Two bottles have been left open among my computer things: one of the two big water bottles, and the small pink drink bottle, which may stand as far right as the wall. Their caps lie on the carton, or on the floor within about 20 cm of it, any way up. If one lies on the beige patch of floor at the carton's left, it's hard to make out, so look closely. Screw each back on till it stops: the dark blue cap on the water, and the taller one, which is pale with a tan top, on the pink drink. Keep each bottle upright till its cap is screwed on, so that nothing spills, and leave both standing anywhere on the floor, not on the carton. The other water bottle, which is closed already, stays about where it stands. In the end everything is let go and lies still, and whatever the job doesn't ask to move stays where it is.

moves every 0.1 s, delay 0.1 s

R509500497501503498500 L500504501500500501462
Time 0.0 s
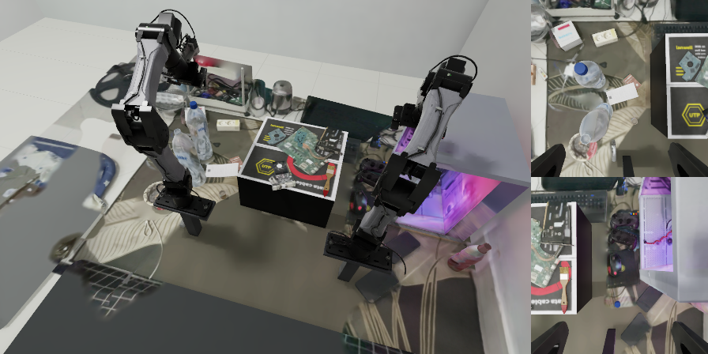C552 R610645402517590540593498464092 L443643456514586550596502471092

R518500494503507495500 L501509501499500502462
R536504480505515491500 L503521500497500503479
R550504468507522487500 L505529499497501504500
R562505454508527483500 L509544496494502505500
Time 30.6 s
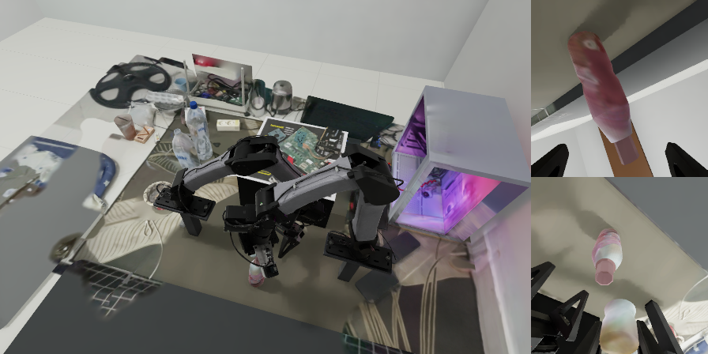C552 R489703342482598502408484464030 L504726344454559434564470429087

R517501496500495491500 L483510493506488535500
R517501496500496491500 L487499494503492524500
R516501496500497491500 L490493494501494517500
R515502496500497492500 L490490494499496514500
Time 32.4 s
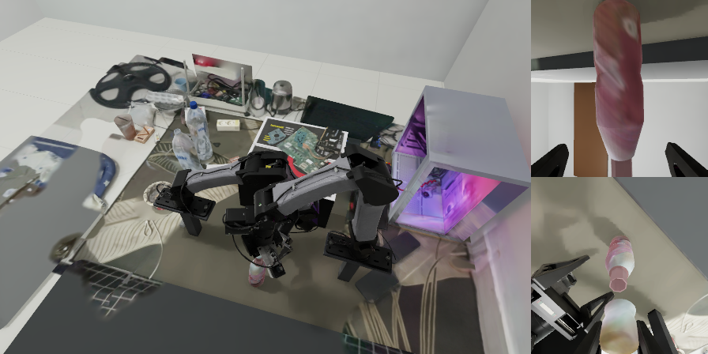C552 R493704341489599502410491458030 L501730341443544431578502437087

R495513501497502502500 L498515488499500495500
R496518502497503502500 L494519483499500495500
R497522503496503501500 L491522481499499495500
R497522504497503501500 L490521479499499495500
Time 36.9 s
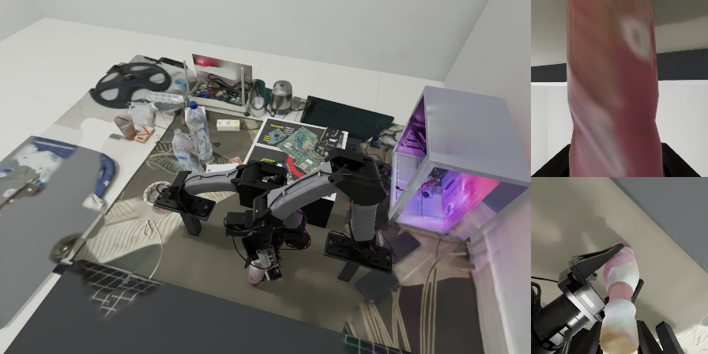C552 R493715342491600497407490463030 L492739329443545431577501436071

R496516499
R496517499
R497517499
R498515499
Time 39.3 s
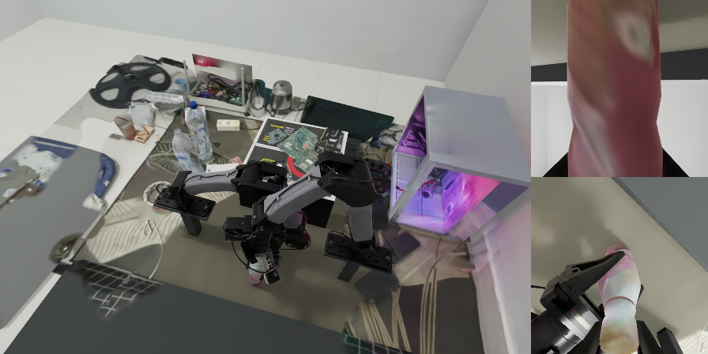C552 R492721342490599497407490463030 L492739329443545431577502436057

R503511499 L500500500500500500484
R503511499 L500500500500500500484
R503511499 L500500500500500500492
R503511499 L500500500500500500492
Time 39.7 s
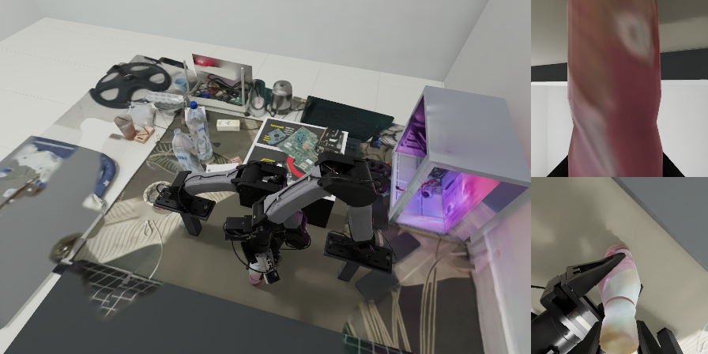C552 R492721342490599497407490463030 L492739329443545431577502436054

R503511499 L500500500500500500492
R503512499
R503512499500507499490
R503512499499515499490
R503512499498534498490
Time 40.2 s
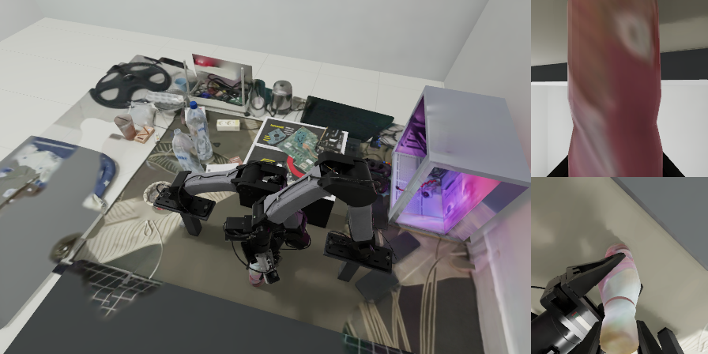C552 R492721342490599497407490464030 L492739329443545431577502436054

R503511499497549497490
R503511499496561497490
R502510500495568497490
R502509500495570497490
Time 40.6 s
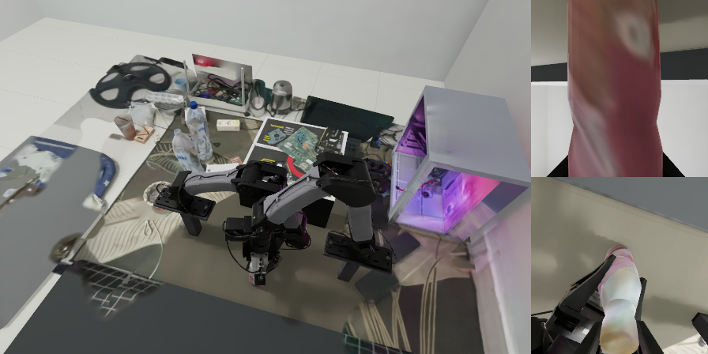C552 R493722343491600498401491508030 L492739329443545432577502436054

R503509499495572497490
R503509499496561497490
R503509499497549497490
R504509499498532497490
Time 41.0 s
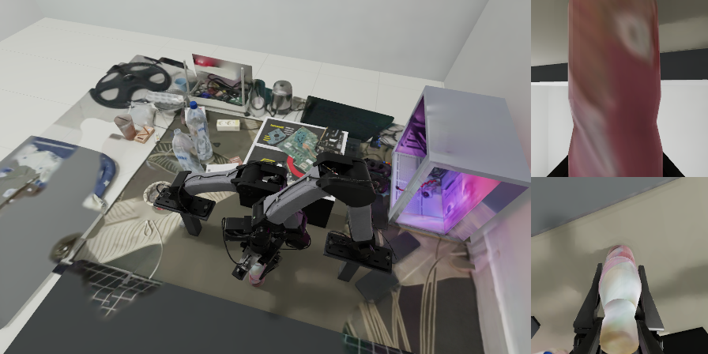C552 R496723344492600500423494564030 L492739329442545432577502436054

R504509499499520498490
R503509499499512498490
R503509499500509499490
R503509499500506499490
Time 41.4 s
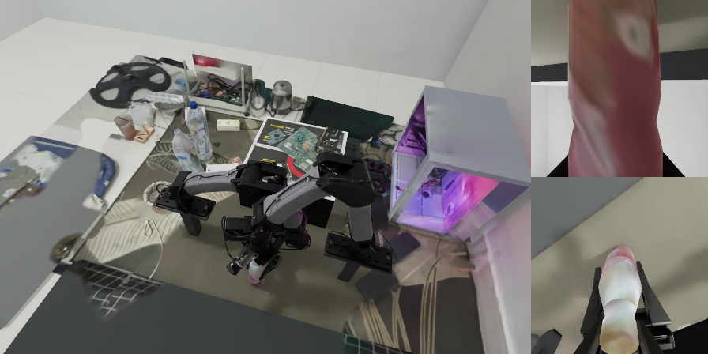C552 R497723344493600500436495576030 L492739329442545432577502436054

R503509499500505499490
R504508499500504498490
R504508499500503498490
R504509499
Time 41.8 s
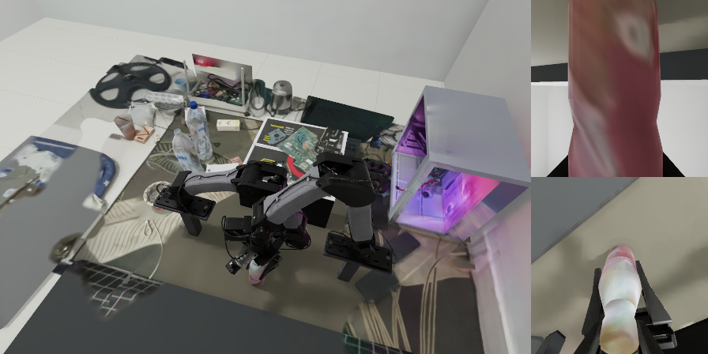C552 R497723344493600500439495579030 L492739329442545432577502436054

R504508499
R504508499
R504508499
R504508499
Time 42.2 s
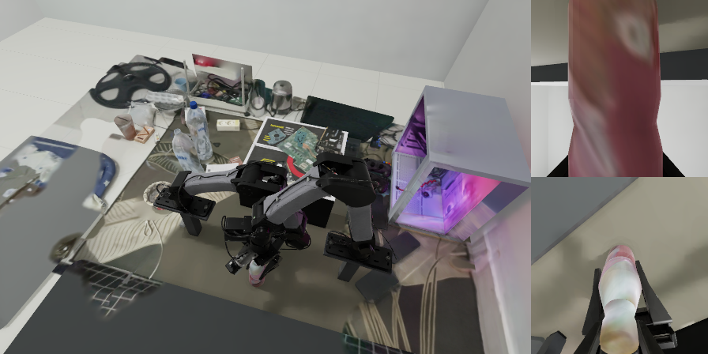C552 R497723344493600500439495579030 L492739329442545432577502436054

R504508499500508498507
R504508499499515498500
R504508499498533497500
R504508499497547496500
R505508499496559496500
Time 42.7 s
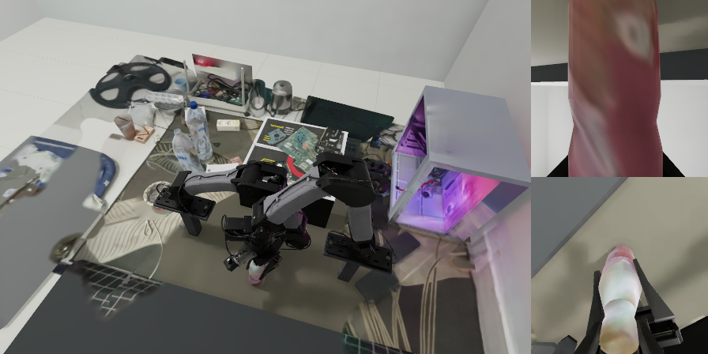C552 R498723343493600500453497588030 L492739329442545432577502436054

R504507499495567496500
R504507500495573496500
R505506500494575495500
R507506499494575495500
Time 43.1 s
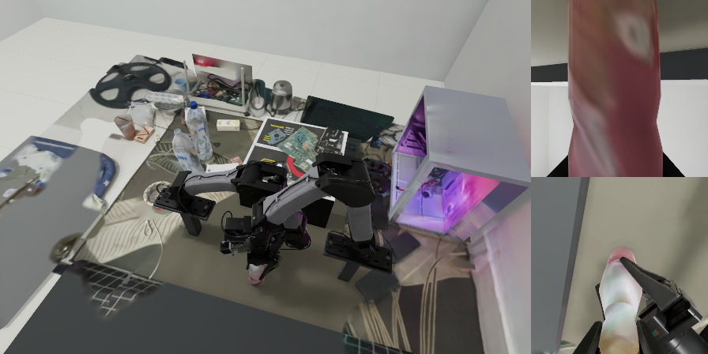C552 R499723341494600500509500600031 L491739329442545432577501436054

R508505499493576494500
R508505498493576495500
R507504497493573495500
R507503497494563496500
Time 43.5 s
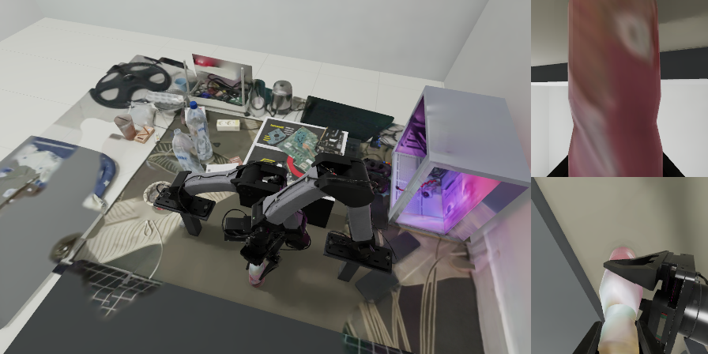C552 R499724338496600499568504573031 L491739329442545432577501436054

R506503497494551496500
R506502497496533497500
R505502496497522497500
R505502497497515498500
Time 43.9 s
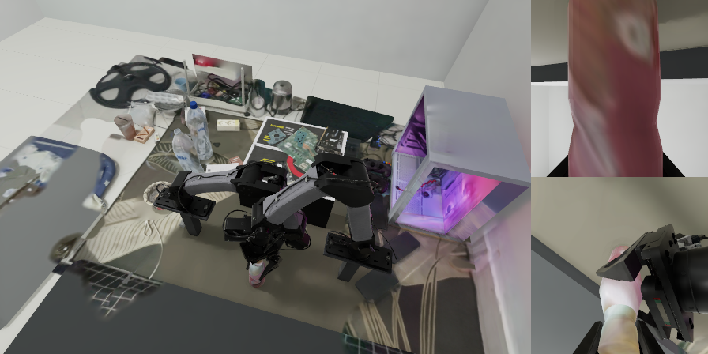C552 R499724337496600498592504538031 L491739329442545432577501436054

R505502497497510498500
R505502497498507498500
R505502497498506498500
R505502497498504498500
